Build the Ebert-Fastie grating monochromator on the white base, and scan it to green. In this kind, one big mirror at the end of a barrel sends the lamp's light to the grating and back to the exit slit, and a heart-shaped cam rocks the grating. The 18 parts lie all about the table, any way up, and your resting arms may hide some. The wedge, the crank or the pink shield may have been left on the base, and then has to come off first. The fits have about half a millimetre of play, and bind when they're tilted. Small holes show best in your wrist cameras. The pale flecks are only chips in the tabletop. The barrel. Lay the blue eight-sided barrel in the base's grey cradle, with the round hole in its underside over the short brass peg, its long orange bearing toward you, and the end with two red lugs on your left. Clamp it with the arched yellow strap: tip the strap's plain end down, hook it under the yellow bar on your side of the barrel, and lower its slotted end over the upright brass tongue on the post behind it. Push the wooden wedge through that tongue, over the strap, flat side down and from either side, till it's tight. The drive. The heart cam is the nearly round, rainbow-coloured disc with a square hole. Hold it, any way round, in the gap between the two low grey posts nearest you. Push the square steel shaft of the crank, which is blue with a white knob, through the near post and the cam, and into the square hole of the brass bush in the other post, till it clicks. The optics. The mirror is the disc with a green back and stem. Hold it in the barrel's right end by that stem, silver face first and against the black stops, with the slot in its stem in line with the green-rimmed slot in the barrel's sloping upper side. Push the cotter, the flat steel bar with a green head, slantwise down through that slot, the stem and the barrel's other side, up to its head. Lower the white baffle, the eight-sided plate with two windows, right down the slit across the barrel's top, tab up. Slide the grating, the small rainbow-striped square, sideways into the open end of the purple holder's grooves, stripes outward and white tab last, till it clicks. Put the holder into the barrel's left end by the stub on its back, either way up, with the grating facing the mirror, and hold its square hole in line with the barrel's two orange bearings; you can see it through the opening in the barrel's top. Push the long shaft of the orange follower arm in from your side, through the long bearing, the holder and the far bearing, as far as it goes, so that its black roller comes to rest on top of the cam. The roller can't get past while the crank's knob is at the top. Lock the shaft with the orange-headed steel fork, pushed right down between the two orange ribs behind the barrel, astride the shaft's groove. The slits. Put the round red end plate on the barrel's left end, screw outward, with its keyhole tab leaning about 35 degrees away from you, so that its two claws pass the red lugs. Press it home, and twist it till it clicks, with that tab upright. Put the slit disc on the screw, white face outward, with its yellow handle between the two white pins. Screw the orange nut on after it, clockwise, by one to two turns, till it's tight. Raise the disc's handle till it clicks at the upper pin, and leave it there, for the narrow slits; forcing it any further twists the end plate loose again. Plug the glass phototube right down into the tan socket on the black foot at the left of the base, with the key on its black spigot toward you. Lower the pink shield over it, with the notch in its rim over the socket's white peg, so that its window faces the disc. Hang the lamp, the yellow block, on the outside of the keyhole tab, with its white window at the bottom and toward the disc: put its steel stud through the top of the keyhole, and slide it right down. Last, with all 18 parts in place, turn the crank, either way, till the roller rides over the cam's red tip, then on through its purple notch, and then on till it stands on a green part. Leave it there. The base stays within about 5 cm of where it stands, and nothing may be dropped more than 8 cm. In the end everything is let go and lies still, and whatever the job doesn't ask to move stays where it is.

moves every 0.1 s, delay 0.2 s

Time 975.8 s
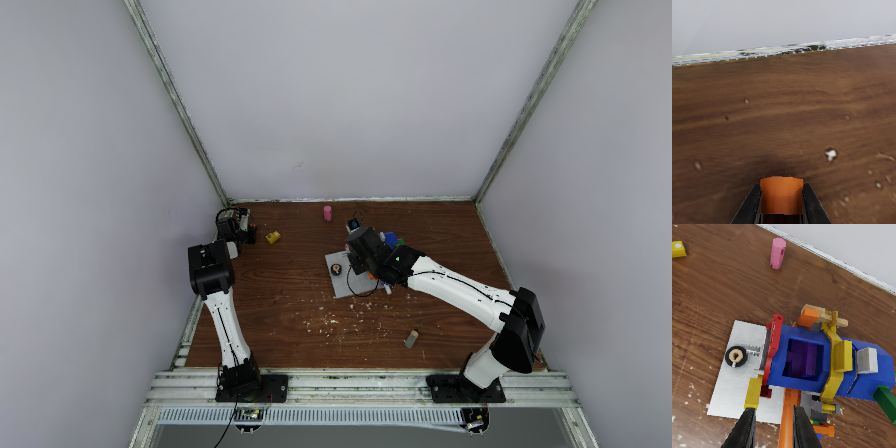C550 R516675366486568572591481536026 L408726432516550585598501482026

R508496474488479497500 L500466499
R507495474489479499500 L512458497500502497490
R504497474490479500500 L524451497502505494490
R503501475490481500500 L533447497502507491490
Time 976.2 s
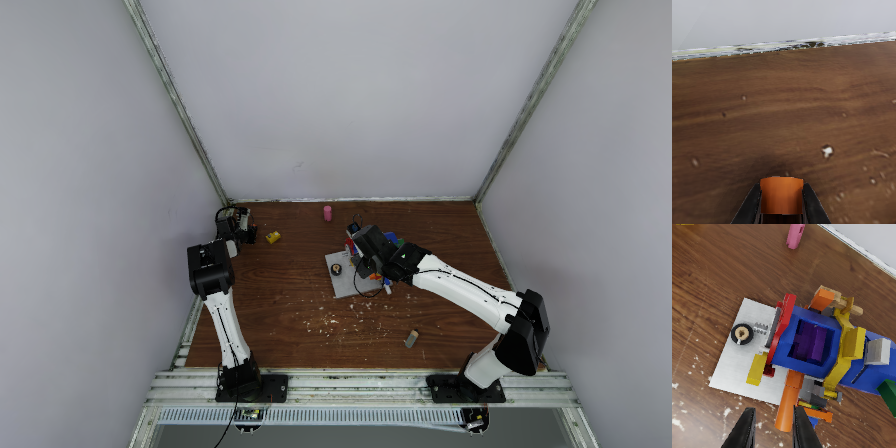C550 R518677361480576562585482549026 L409725431517553583598499481026

R503505475490481500500 L543454494501509488490
R504508474490481500500 L548463490499510487490
R504508473490481501500 L548470487498510486490
R503508472491481502500 L549476482496510486490
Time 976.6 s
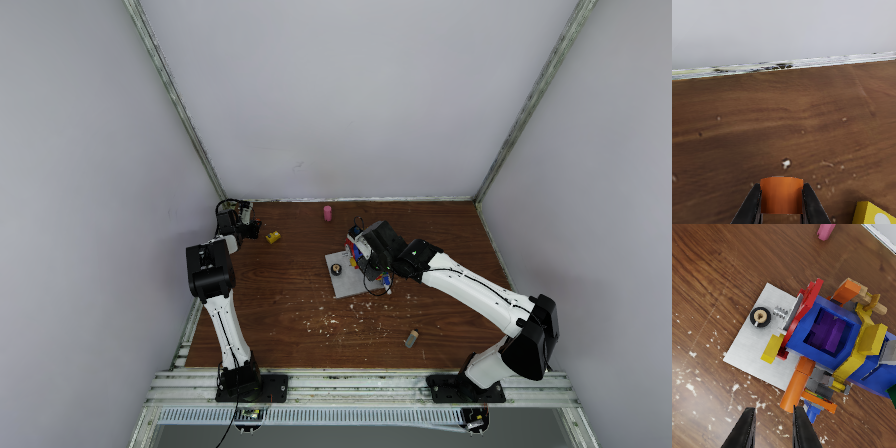C550 R519676357471581552576487564026 L417715431526552582596491475026

R502507472491481503500 L548479479495510485490
R502507472491481504500 L546481478494510486490
R500510473491481505500 L546481477494511486490
R499514472492481505500 L546481475493511486490
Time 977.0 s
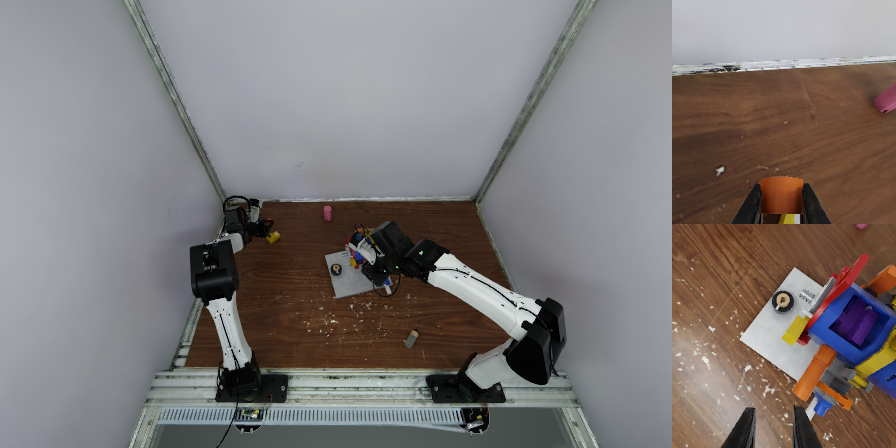C550 R521679351463584540565493576026 L431712427541551576591477466026

R497516473492482505500 L544482475493511487490
R496508479495486505500 L544483473493512488490
R495500487498491505500 L544483471492512488490
R496495491500494505500 L541484471492511488490
